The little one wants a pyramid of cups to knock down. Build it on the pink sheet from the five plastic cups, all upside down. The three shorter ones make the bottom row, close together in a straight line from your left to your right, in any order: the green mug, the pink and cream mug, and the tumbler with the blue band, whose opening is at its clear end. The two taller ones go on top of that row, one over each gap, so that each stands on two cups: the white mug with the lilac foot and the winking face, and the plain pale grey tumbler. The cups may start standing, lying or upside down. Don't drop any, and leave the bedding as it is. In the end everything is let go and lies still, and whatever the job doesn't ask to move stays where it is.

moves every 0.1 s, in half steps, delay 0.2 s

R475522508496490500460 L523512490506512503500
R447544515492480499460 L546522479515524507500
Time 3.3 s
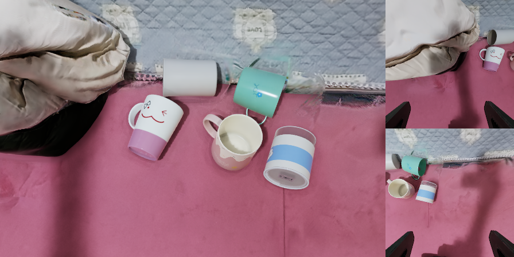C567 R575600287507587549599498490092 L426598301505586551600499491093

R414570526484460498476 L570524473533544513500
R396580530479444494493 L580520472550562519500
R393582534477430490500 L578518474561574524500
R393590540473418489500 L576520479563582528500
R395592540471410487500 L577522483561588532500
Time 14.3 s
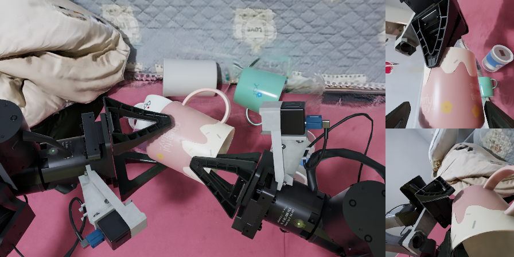C567 R501609285410499544530570564005 L495615293596514524491597477093

L520510516498494500500
L514508517498494500500
L508504515
L503500512
L503498510
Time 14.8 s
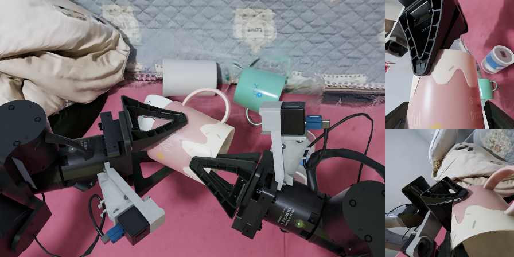C567 R501609285410499544530570564005 L499617294596515525491597476093

L503498508
L503498508
L503498506
L501498506
L500496504
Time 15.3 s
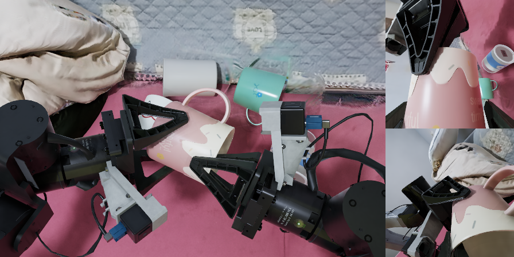C567 R501609285410499544530570564005 L499618295595515526491597475093

L500496502
L500496502
L500496502
hold
hold
hold
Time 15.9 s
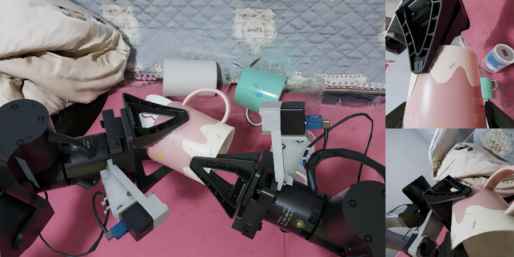C567 R501609285410499544530570564005 L499617295595515526492597475093

hold
L500500500500500500460
L500500500500500500460
L500502500498500500460
L500500500500500500460
L500502500500500500460
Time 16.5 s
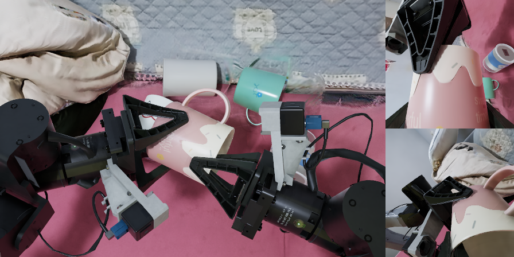C567 R501609285410499544530571564005 L499617295595515526492597476083

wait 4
R500502500500500500540
R500502500500500500540
R500502500500500500525
R500504500
R500504500
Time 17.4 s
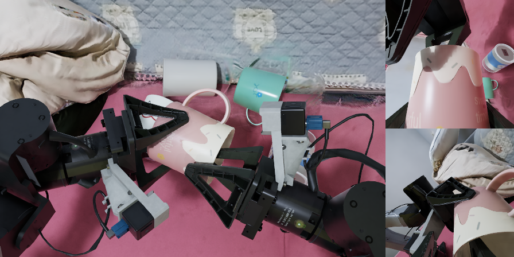C567 R501609285410498544530570565044 L500618296595515526492597475083

R500504500
R500506500
R520504496500504500500 L475496512
R542502494500506500500 L450496527502498500490
R568504475500506498500 L447504517495494511490
R585516460495502494500 L460512498490492521490
R571540463489506485500 L477520472492490539490
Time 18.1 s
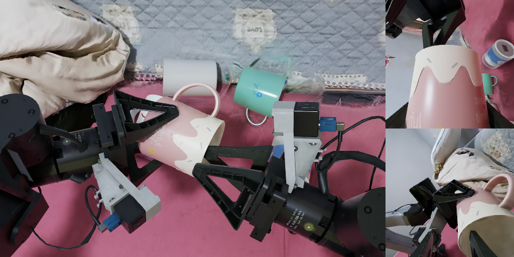C567 R505606284411496546532568566045 L495619298594517529491596472083

R550556473484510475500 L481522470497484555490
R539582492480522460500 L483538471507482574490
R545582512487536445500 L484552477514484587490
R555584531491548433540 L477560486523486596490
R562592542491554425540 L469564495530490602490
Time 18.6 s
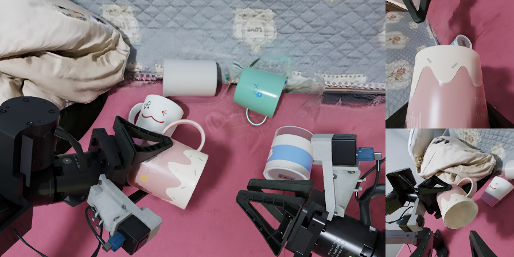C567 R518619278417519553547575546045 L491630288579555527461579452083

R567602548482560421525 L464570499538494605490
R575606549478566420507 L458570500545500608490
R588612554474572418500 L454562500554506605490
R599618551470578417500 L452554503560512603490
R603608550475580424500 L455546508563516592490
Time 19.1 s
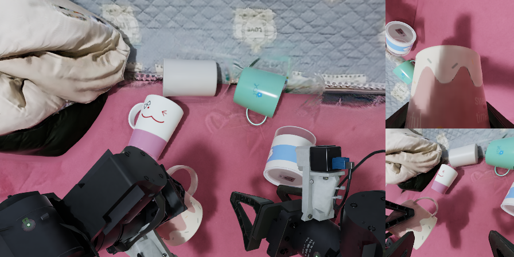C567 R526639283452558566585549519091 L489647279529589534417542464083

R601594547481576429500 L453544511562516584490
R584554540495562448500 L455530516552512563490
R564522534505548463500 L460516520543506546490
R541496524508532479500 L470500521529502525490
R522490516507520489500 L479498516520500516490
